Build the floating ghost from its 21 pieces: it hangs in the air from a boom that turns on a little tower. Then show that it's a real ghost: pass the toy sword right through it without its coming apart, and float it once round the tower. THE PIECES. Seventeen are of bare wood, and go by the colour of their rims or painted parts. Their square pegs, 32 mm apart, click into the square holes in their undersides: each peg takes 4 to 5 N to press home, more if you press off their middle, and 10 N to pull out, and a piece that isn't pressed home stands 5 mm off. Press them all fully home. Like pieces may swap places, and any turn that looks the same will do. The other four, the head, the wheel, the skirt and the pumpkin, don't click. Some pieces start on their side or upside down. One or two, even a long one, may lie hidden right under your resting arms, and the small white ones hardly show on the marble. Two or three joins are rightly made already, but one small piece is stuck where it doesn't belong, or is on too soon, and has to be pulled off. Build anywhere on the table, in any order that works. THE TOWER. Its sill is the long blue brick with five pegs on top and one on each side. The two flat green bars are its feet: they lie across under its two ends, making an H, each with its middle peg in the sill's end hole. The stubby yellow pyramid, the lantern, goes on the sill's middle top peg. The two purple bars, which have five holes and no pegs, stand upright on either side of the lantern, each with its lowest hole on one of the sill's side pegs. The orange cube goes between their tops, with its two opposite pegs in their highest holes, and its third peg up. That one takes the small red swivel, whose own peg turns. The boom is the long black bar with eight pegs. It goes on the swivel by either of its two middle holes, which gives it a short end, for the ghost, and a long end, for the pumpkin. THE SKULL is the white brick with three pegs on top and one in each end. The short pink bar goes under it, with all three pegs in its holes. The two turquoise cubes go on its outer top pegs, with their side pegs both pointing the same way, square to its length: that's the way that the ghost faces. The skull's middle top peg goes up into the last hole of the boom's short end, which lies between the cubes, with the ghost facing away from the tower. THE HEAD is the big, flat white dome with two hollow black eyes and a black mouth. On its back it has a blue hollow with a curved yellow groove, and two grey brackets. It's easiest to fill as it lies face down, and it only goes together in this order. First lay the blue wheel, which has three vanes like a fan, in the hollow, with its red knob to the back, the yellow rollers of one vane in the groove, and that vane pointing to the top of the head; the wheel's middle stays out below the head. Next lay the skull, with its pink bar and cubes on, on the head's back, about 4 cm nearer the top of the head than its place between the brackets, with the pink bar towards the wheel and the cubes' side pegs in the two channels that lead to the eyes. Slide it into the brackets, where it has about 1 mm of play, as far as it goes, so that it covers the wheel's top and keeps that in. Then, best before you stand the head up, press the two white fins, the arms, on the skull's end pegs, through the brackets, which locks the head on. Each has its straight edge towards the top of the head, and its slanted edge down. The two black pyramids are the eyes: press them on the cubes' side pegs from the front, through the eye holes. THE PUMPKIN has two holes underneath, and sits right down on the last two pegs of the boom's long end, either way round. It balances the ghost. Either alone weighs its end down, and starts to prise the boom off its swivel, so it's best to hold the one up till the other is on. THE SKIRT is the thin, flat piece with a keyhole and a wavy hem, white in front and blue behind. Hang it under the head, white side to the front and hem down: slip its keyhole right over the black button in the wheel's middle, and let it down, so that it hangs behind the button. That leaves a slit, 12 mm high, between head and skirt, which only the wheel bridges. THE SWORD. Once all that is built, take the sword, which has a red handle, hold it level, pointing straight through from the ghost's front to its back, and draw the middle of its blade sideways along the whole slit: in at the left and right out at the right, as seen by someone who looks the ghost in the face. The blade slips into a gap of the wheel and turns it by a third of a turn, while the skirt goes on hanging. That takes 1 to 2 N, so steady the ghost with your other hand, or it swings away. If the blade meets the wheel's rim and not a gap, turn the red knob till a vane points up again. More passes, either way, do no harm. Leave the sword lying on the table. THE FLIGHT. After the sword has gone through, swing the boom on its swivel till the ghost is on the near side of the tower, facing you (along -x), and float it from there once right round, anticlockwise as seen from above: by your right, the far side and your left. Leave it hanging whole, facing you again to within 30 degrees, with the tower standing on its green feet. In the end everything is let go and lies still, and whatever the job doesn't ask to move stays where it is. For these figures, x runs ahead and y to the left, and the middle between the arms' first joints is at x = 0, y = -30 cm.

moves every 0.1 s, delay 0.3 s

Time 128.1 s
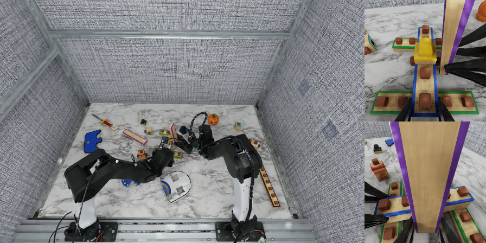C550 R492705384414536537538497592030 L481708373517553583598500479031

R496507500 L502515493495505503490
R496509500 L502515493495505503490
R496511500 L501515493495504503490
R496513500 L501515493495504503490
R495514501 L501515493495504503490
R495516500 L502515493495504503490
R495518501 L502515493495504503490
R496518502 L502515493495504503490
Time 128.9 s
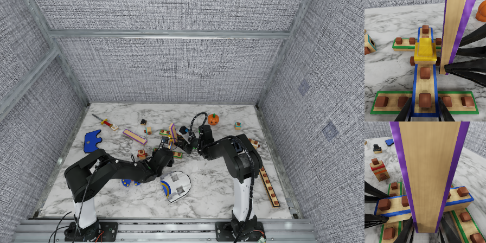C550 R492705384414535537538497592030 L481708373518553583598500479031

R496517503500500500490 L501515493495504503490
R496515504 L502514493495504503490
R497512506 L502514493495504503490
R497510507 L502514493495504503490
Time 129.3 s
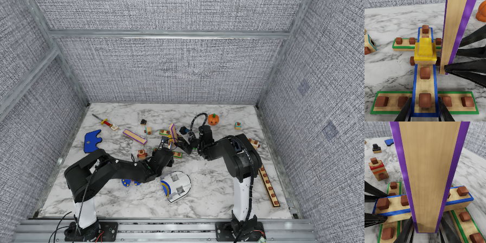C550 R492706385414535537539496592030 L481708373518554583598500479031

R497509509 L502514493495504503490
R498509510 L502514493495504503490
R498508511 L502514493495504503490
R498507510 L502514493495504503490
